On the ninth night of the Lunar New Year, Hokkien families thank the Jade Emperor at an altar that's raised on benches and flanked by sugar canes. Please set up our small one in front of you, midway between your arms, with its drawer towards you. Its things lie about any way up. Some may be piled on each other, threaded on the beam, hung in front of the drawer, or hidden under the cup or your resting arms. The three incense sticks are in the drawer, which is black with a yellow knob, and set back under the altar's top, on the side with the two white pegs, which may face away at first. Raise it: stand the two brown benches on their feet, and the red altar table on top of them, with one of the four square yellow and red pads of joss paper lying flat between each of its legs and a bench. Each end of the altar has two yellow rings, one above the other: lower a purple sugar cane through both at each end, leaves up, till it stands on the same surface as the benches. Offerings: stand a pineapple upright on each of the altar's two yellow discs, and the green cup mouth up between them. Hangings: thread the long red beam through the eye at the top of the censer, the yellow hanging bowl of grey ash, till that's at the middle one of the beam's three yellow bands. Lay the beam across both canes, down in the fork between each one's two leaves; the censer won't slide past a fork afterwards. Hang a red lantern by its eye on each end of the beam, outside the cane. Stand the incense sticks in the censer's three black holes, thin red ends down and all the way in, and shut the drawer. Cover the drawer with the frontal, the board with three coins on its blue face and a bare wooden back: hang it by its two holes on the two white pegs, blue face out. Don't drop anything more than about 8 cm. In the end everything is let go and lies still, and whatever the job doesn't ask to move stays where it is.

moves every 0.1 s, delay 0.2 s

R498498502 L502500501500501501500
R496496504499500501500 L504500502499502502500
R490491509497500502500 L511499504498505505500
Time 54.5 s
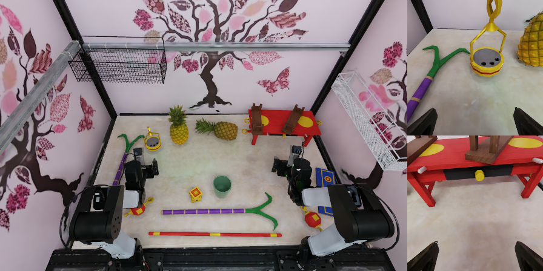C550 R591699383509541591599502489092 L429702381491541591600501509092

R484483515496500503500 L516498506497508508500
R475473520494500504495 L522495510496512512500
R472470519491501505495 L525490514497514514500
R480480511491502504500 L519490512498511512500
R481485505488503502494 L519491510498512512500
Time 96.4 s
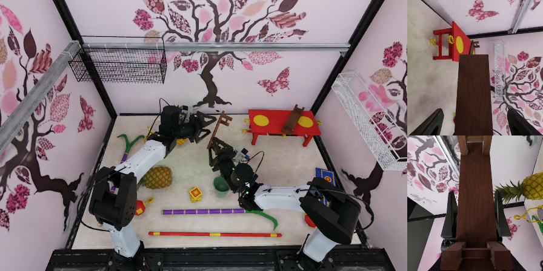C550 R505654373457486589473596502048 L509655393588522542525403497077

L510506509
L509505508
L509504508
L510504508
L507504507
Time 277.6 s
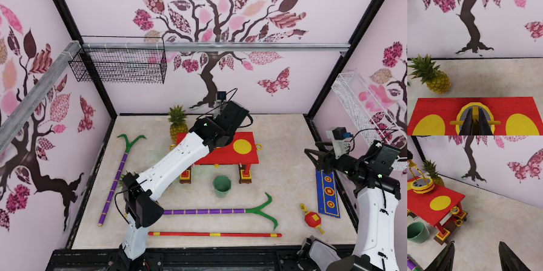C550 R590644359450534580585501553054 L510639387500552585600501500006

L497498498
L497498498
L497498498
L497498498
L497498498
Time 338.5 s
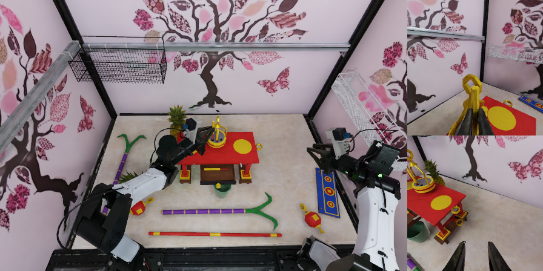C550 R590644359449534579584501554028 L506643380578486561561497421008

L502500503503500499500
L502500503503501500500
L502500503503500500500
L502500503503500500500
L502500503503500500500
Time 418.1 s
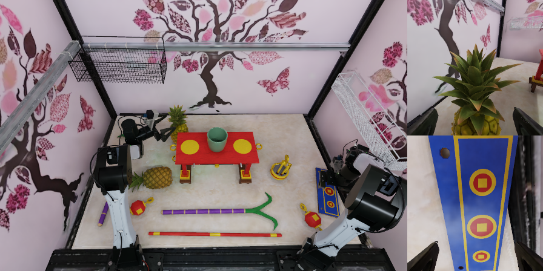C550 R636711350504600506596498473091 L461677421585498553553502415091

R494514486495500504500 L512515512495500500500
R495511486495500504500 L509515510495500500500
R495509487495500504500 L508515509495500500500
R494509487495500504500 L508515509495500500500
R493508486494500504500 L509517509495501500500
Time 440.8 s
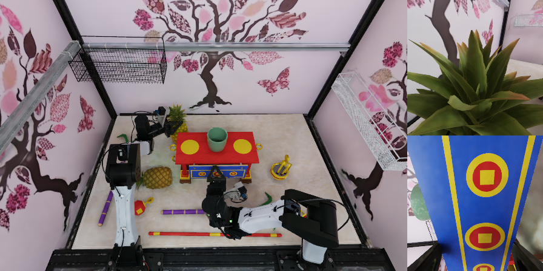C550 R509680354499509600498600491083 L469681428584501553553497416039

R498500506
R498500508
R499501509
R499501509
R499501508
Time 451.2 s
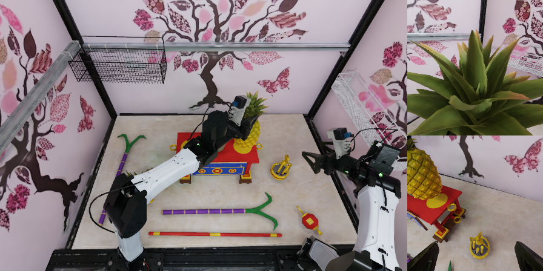C550 R592646360452537580587504550091 L541626382575500566566494425039

R493492497505496499500 L501502502
R493492497505496499500 L501502502
R493492497505496499500 L501502502
R493491497505496499500 L501502502
R493492497505496499500 L501502502
R494492497505497499500 L501503502
R495493497504497499500 L501504502
R495494497504497499500 L501503502
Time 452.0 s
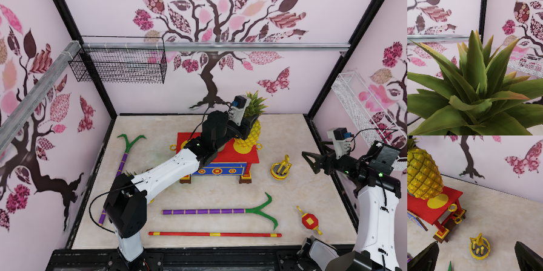C550 R592646360452536580586504551091 L541625383575499566566494425039

R495495497503497499500 L501503502
R495495498503498499500 L501503502
R495495498503498499500 L501503502
R495495498503498499500 L501503502
R496495498503498499500 L501502501
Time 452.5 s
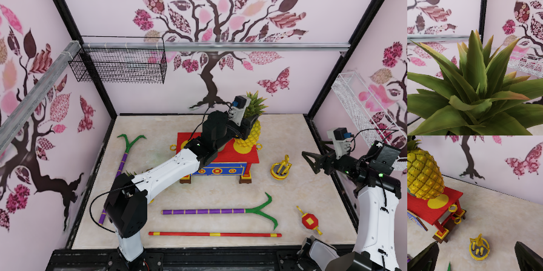C550 R592645360451535580586502551091 L541626383575499566566494425039

R496495498503498499500
R496495497503498500500
R496495497503498500500
R495495498503498499500
R495495498503498499500
R495495498503498499500 L500503502
R496495497503498500500 L499506502
R496495497503498500500 L499509503
R497496498 L498510503500499501490
R496498498 L498511504
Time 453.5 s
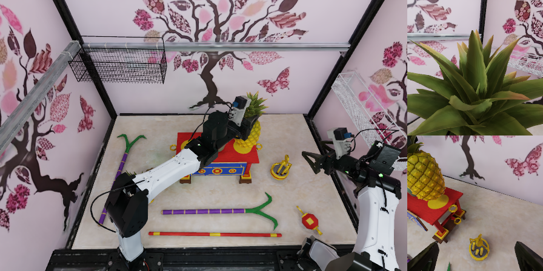C550 R592645359451535580586502551091 L541627383575499566566494425039

R497498499 L497509504
R497498499 L497508504
R497498499 L497507504501499501490
R497498499 L497505503
R497498499 L498503502
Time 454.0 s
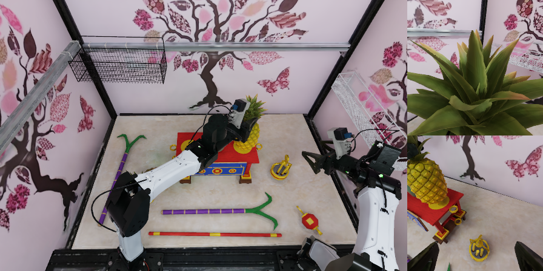C550 R592644359451534580586501552091 L541631384575500566566494425039

R497499499 L498502502
R498499499 L498501502
L498501502
L498502502
L498501502
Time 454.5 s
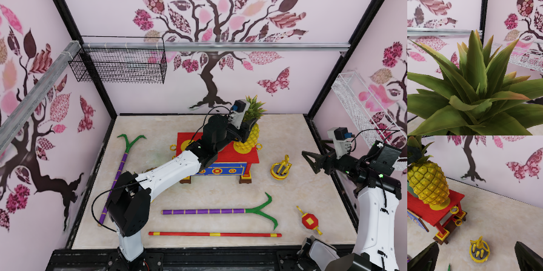C550 R591644359450533580585501553091 L541631384575500566566495425039

L499502501
hold
hold
hold
hold
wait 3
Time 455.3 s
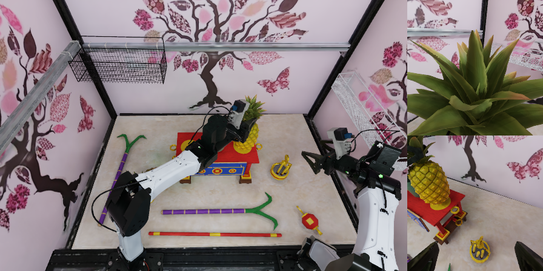C550 R591644359450533580585501553091 L541631384575500566566495425039

hold
L499502501
L498505502
L498509502
L499510501
L501506500
L501504499
L501503499
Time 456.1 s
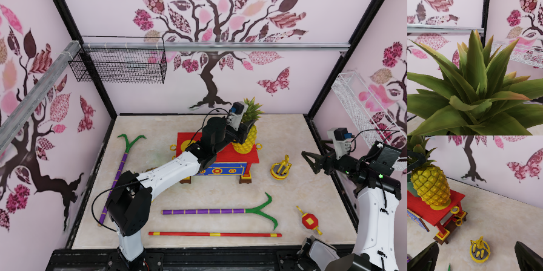C550 R591644359450533580585501553091 L540635385574501567567495426039

L501504499
L501504499
L501506499
L501506499
L501506499
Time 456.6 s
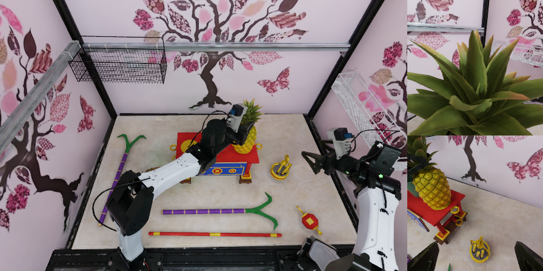C550 R591644359450533580585501553091 L540636385574499567567496426039

L502506499
L502506500
L502506500
L502506500
L502506500
L502506500
L501506500
L501506500
L501505500
L501506500
L501505500
L501505500498500502540
L501506500498500502540
L501505500498500502540
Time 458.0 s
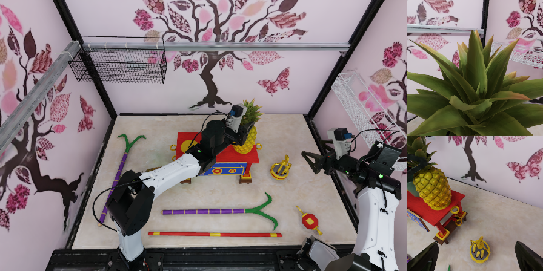C550 R591644359450533580585501553091 L540636385574498567567496426041

L501505499498500502516
L501505499498500501511
L501505499
L501505499
L501505499
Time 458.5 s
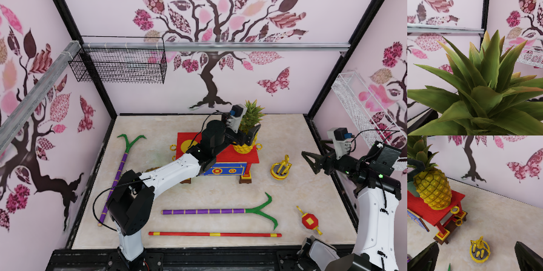C550 R591644359450533580585501553091 L540636385574499567567496426090

L501505499
L498504496
L494504493
L485503486
L477495478
L471482472
L469471470504500497500
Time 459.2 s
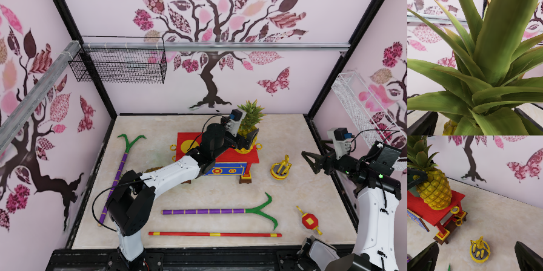C550 R591644359450533580585501553091 L538644382574505567567495426090

L468472472504500497500
L467479474502500498500
L462488480498498500500
L457493483494497502500
L462495487493497502500
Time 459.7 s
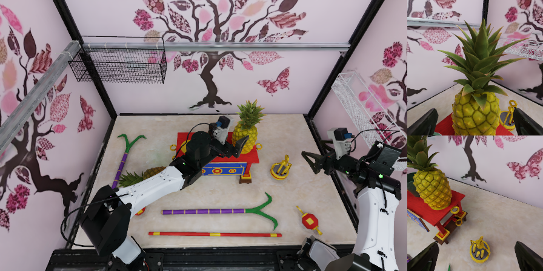C550 R591644359450533580585501553091 L525638373573503568568495427090

L462500488489496501500
L462507488485496499500
L465512489484496499500
L463513488481494497500
L462514488479493495500
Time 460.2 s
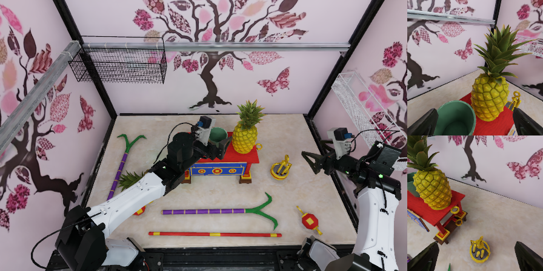C550 R591644359450533580585501553091 L509638370567512573574488434091

L471512489482495496500
L469514489481494494500
L468517488479493493500
L462519487477490491500
L461518486477488490500
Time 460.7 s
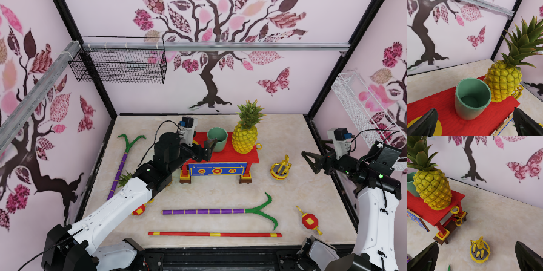C550 R591644359450533580585501553091 L498642368561523576579474445091

L463519485477487489500
L464521486477486489500
L464522486477485489500
L464522485478485489500
L465522485479484489500
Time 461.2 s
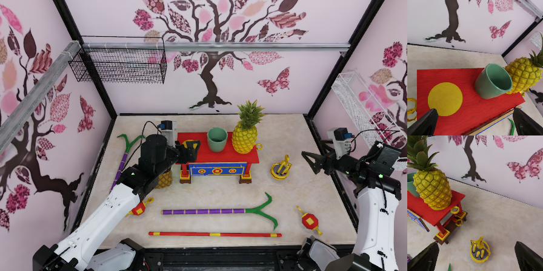C550 R591644359450533580585501553091 L482649366550537578583453469091

L465522484479483488500
L467521484480483488500
L468521484480482488500
L470521483481482488500
L471521483482482487500
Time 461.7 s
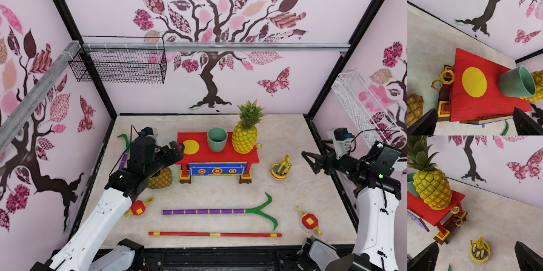C550 R591644359450533580585501553091 L467657362536552577579438505091

L470521483483481487500
L471521482483480488500
L473520482484480488500
L473520482484479488500
L472520482485478488500
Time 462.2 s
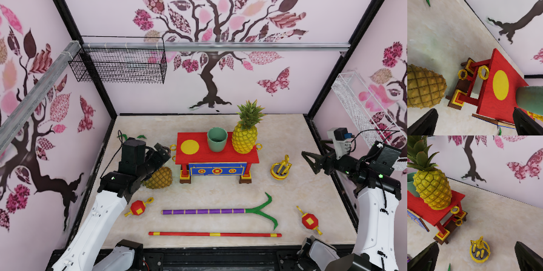C550 R591644359450533580585501553091 L455665359525564573565433537091

L472520482485478488500
L473521482486478489500
L473521482486477489500
L474522482487477490500
L474522482487476490500
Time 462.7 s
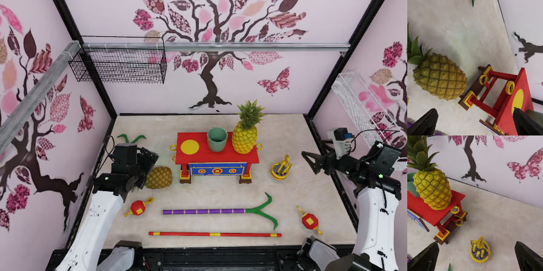C550 R591644359450533580585501553091 L445672355514573567541434563091

L473524482487475491500
L473525482486475491500
L473527483487475492500
L473527484487475492500
L476527485489477493500
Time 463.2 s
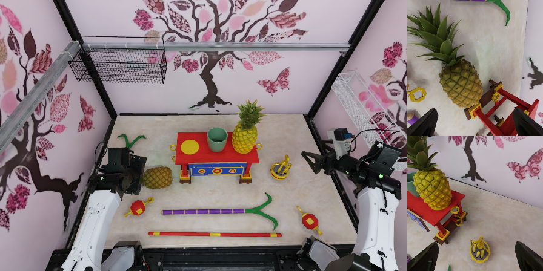C550 R591644359450533580585501553091 L434680351504581559513441580091

L479523487491479494500
L486517489493485496500
L491514495496490498500
L494512499498494499500
L495512500498496500500
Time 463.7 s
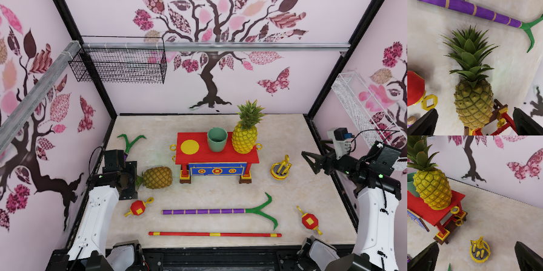C550 R591644359450533580585501553091 L428688348497587550491450586091

L495509501499496500500
L496507502500497501500
L496505500
L497506500
L497507500
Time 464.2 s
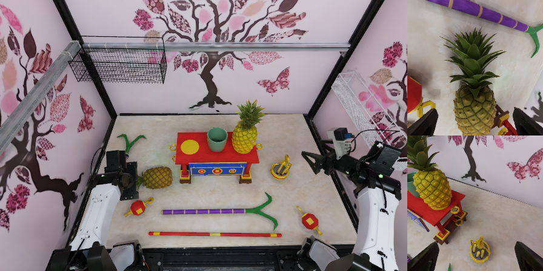C550 R591644359450533580585501553091 L427692350497587549489451586091

L497506499
L498504498
L498501497
L498501496
L498501496
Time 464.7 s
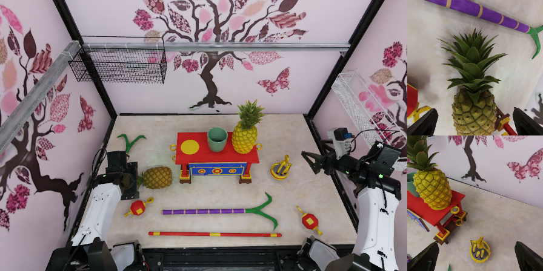C550 R591644359450533580585501553091 L427694351496587550489450586091

L498502495
L498502495
L498501495
L498502495
L498502495
L498501495
L499502495
L498501495
L498502495
L498505496
L498508498
L497514502
L497519505
L496520508
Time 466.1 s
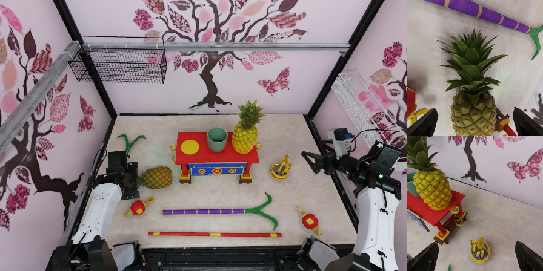C550 R591644359450533580585501553091 L427696352497587549489451586091

L496520510
L496517511
L496515511
L496511508
L497509507
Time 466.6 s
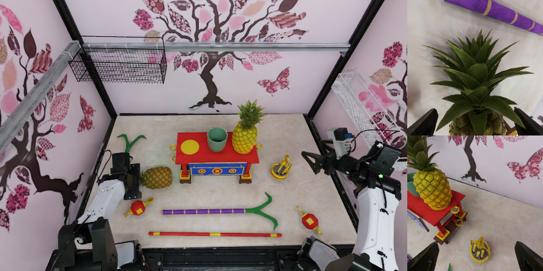C550 R591644359450533580585501553091 L426705355497588548488452587091

L497507505
L497507504
L498508502
L498507501
L498507500
